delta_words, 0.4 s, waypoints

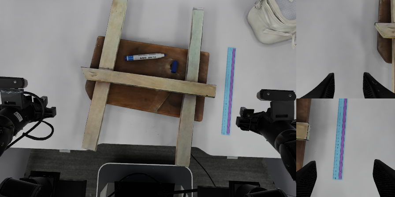R 281 663 114, 2 86 50, 100 1 -6, 66. L -287 655 144, 2 85 52, 100 0 -5, 34. Camera 859, 0 98 22, 100 0 0

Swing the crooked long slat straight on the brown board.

R right 1 up 4 away 3 tipaway 1 open 1 L right 0 tipaway 0 open 1
